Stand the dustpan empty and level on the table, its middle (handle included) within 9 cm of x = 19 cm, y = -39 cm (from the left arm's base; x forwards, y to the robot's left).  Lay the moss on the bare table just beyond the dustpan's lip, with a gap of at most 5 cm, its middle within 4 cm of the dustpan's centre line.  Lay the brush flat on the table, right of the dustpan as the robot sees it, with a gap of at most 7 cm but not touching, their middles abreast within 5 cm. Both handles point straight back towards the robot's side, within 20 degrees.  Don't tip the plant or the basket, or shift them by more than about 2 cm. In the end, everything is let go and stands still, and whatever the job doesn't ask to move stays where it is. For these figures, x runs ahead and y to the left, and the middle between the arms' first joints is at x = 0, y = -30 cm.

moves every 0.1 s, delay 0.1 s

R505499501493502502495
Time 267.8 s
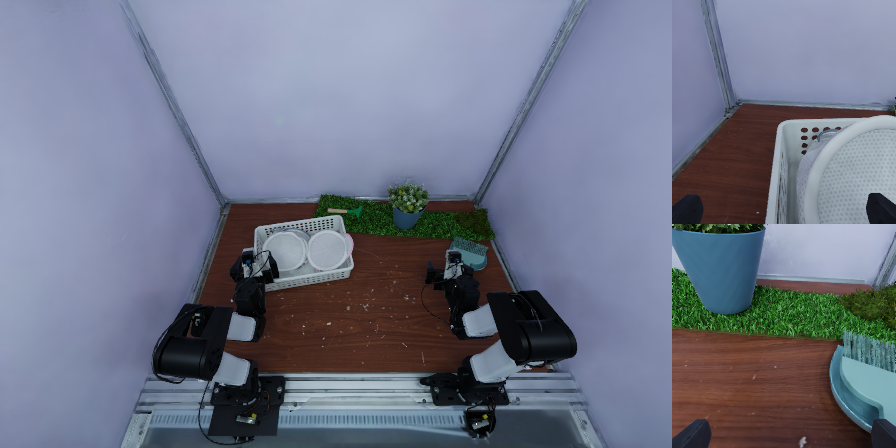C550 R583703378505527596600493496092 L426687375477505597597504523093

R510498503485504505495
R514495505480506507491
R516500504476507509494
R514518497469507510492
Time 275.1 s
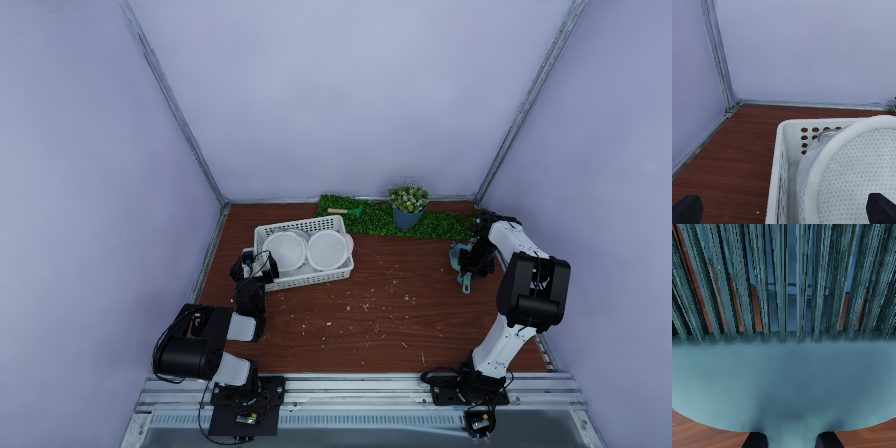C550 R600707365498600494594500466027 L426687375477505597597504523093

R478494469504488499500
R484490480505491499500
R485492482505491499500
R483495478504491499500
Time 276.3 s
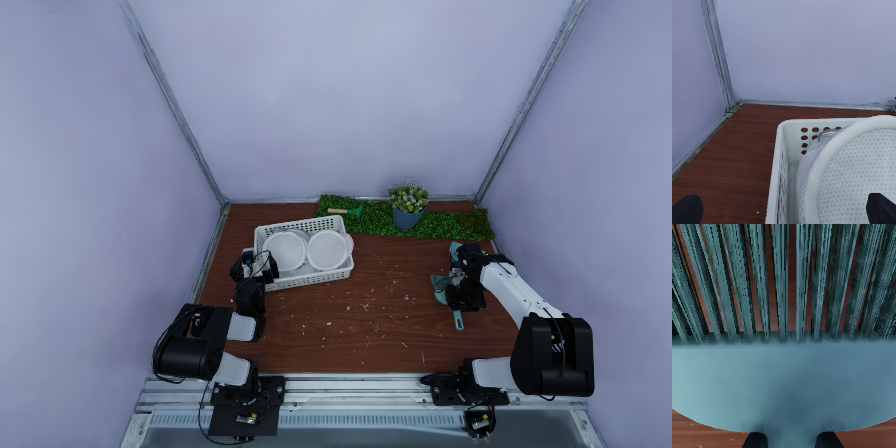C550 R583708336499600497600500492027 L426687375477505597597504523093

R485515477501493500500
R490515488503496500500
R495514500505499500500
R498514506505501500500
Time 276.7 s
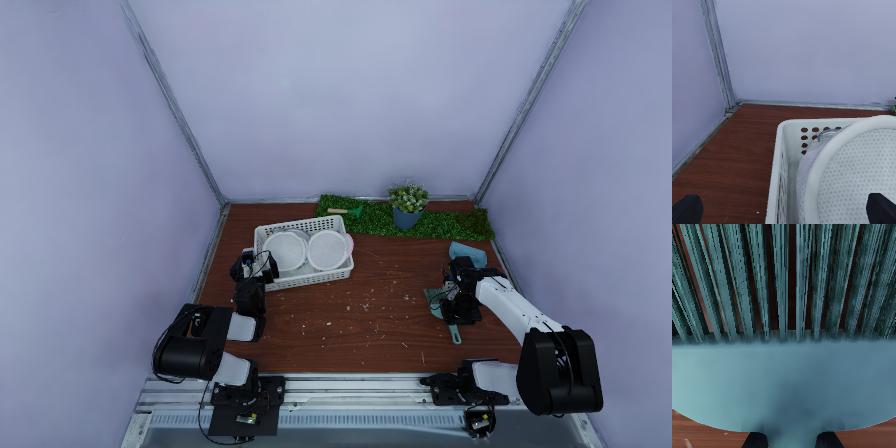C550 R580714328500600494600500500027 L426687375477505597597504523093

R498511508504501500500
R498510507504501500500
R498509506503501500500
R498508505
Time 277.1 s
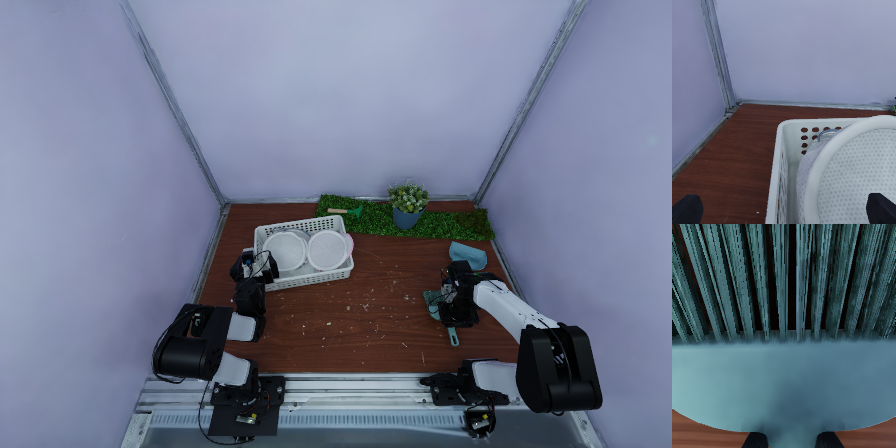C550 R580718329500600496600500500027 L426687375477505597597504523093

R498507505
R499508505
R499506504
R499503504
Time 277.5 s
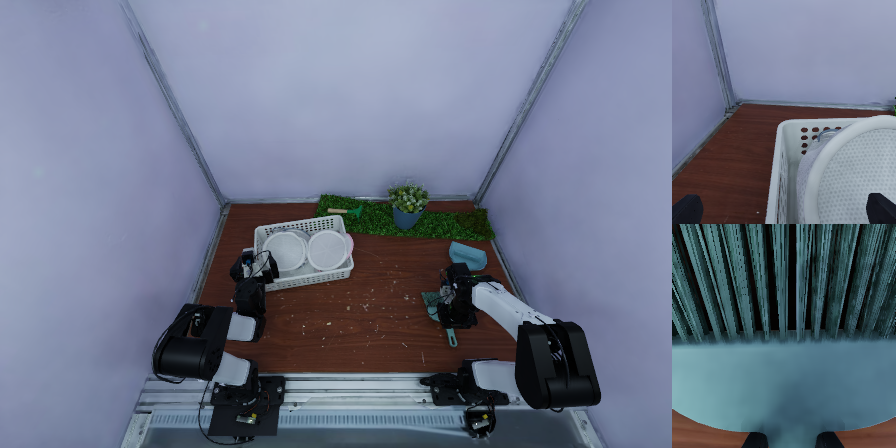C550 R580721329500600496600500499027 L426687375477505597597504523093

R499500504
R499500503502501500523
R499500502501501500523
R499499502501501500514
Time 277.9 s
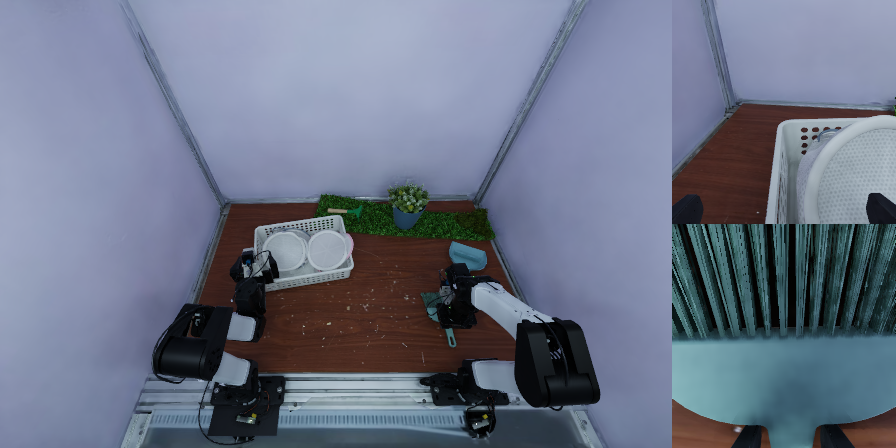C550 R580721330500600497600500499049 L426687375477505597597504523093

hold
hold
hold
hold
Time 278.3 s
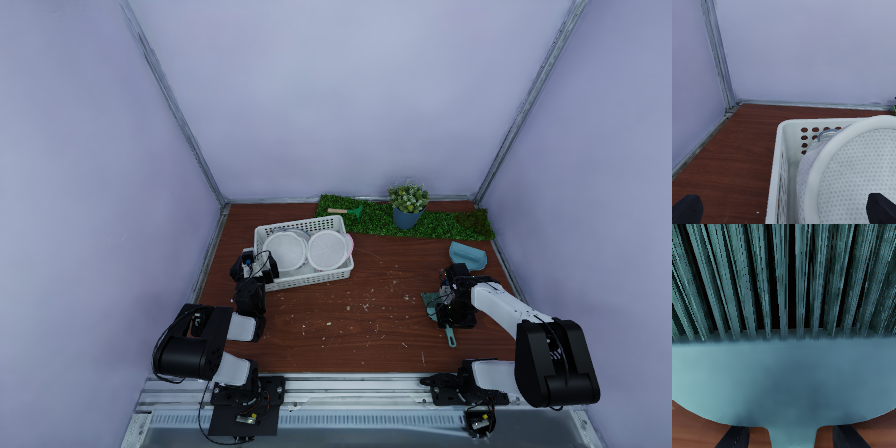C550 R580721330500600497600500499049 L426687375477505597597504523093

hold
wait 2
R502477505
R504454508
R512455521501504500500
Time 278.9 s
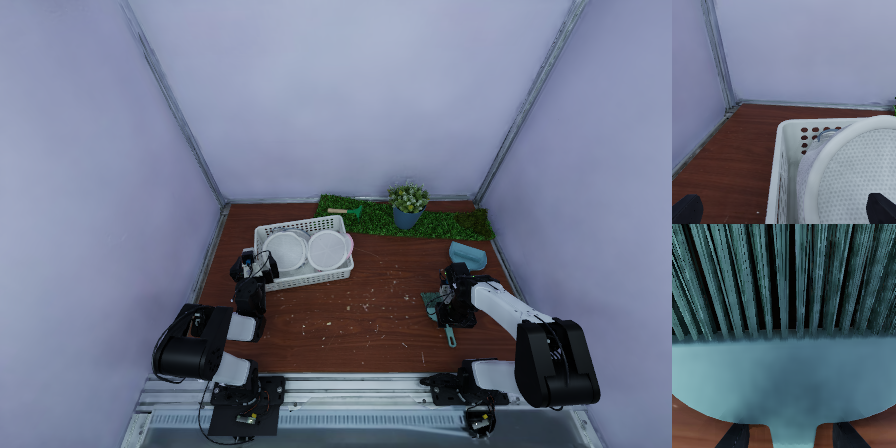C550 R580717332500600498600500498049 L426687375477505597597504523093

R519470526500508500500
R524490524495510500500
R517499515494507500500
R517498522497506500505
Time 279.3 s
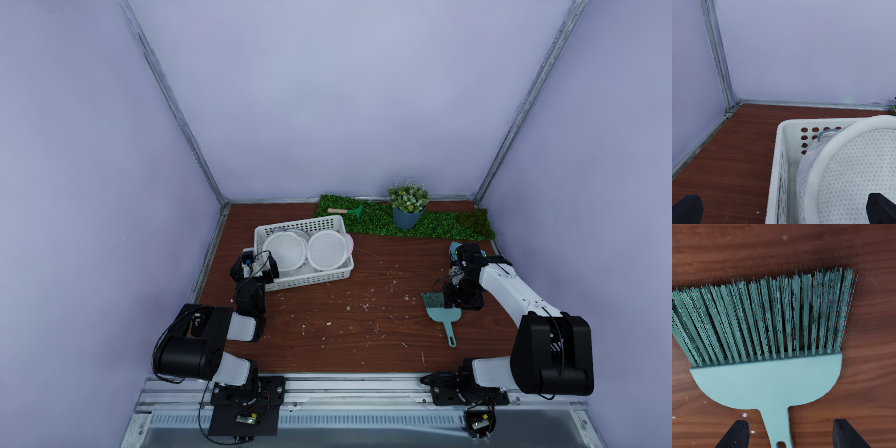C550 R585709341499600500599501488049 L426687375477505597597504523093

R519497528499507500505
R523497537499509500500
R519499529499507500500
R519499529500508500500
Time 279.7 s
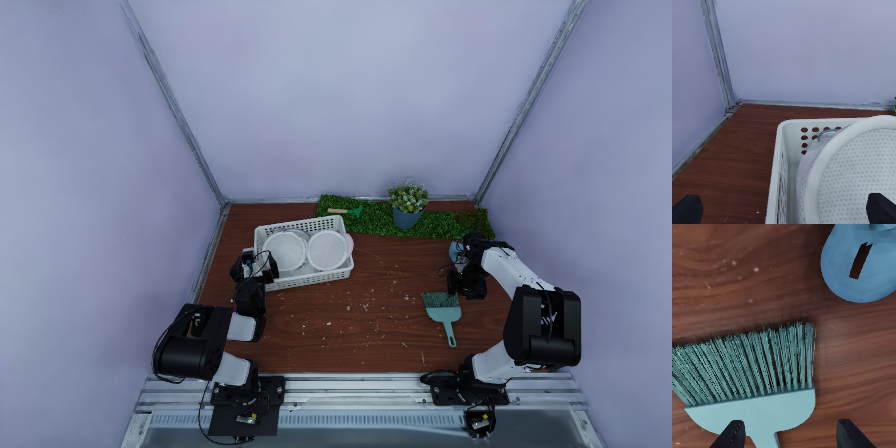C550 R590709350499600498598501480054 L426687375477505597597504523093

R520498530500509500500
R523499535500511500500
R520500527499509501500
R516500521498508501500
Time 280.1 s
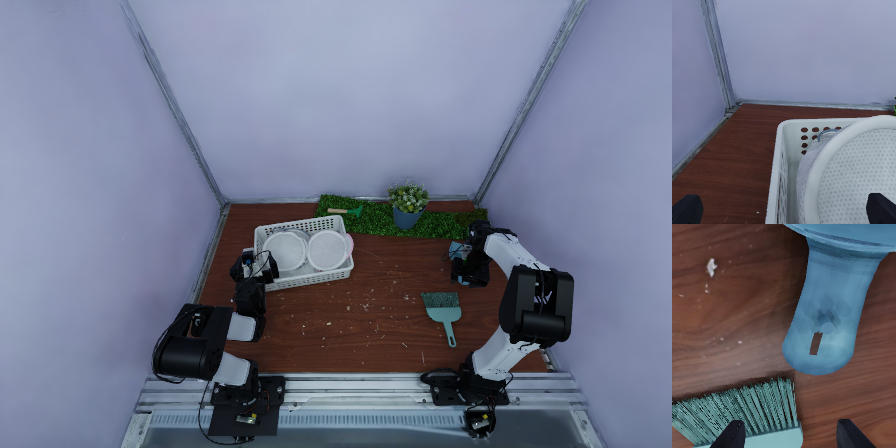C550 R596709361499600500596501472054 L426687375477505597597504523093

R514500518498507501500
R513500517498507500500
R512501513498506500500
R510501510498506500500
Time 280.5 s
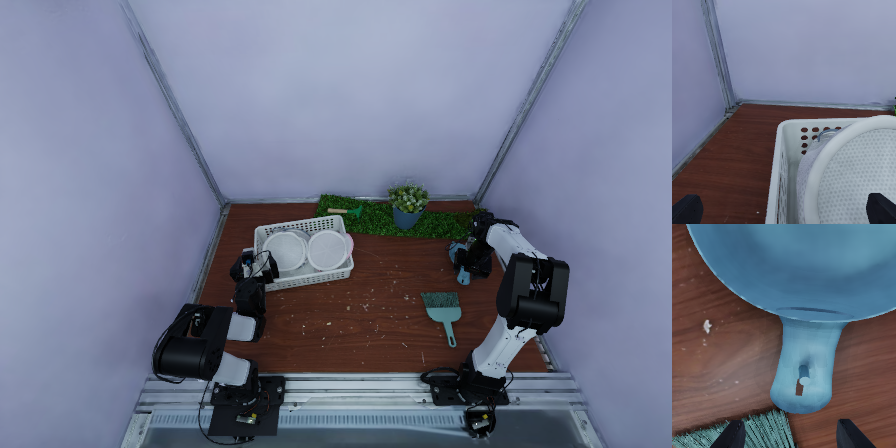C550 R600708369499600500594501465054 L426687375477505597597504523093

R509501508498505501500
R509501507498504501500
R508502506498504501500
R508502505498504501500
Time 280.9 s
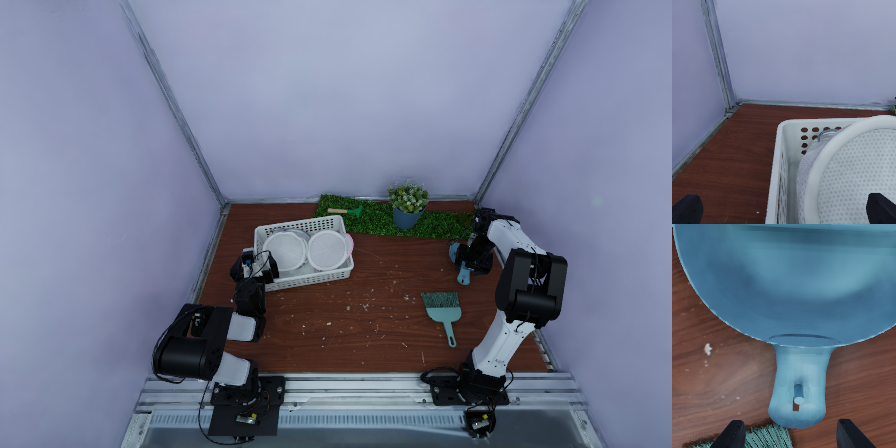C550 R602708373499600501592501462054 L426687375477505597597504523093

R508502505498504501500
R507502504498503500500
R505502502498502500500
R503502499
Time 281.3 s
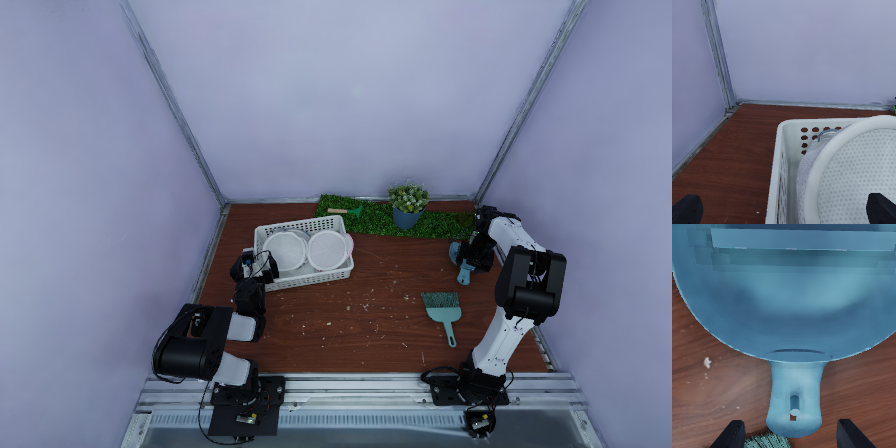C550 R603708374499600501592501460054 L426687375477505597597504523093

R503502498
R503502499
R503502499
R503502499
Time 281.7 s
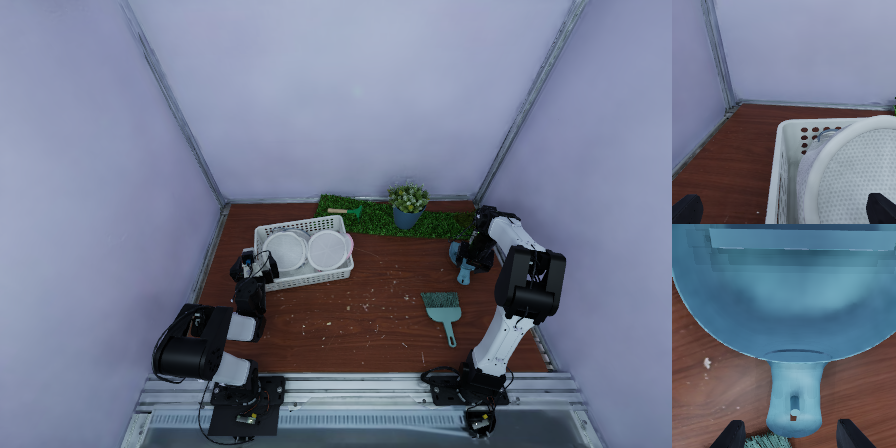C550 R603708374499600500591501459054 L426687375477505597597504523093

R502501499
hold
hold
hold
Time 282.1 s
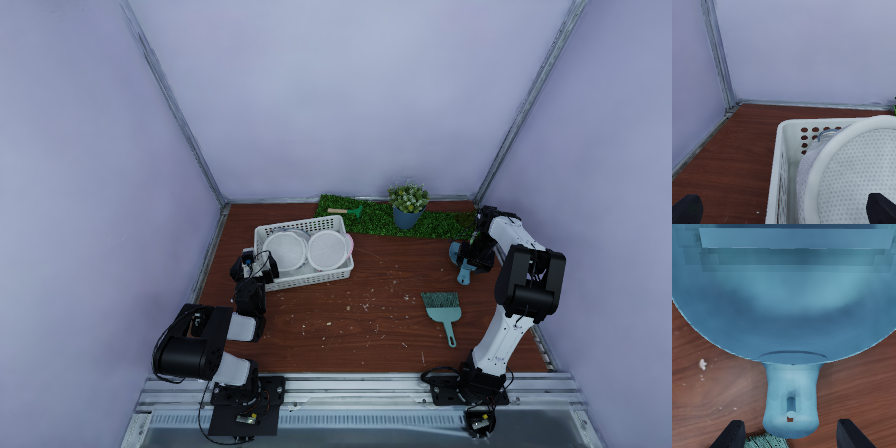C550 R603709374499600499591501459054 L426687375477505597597504523093

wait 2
R501509501
R502516501
R502516500
R502519499
R501518499
